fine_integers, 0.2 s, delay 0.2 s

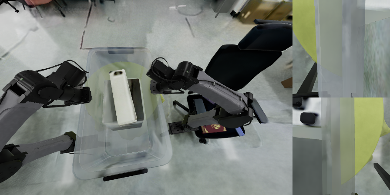R 198 -137 979, 39 12 -91, -4 -99 -15, 23. L 186 214 978, 28 -10 -95, -2 -99 10, 22. Camera -66 -1 1473, 40 -14 -90, -16 -98 8
19816,-13748,97918,-29438,957,-5858,2262,18609,21413,97814,30061,-94,4281,2182

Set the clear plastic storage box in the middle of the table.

31368,-12873,103473,-28286,905,-7769,0,30422,21410,101860,28771,51,6247,0
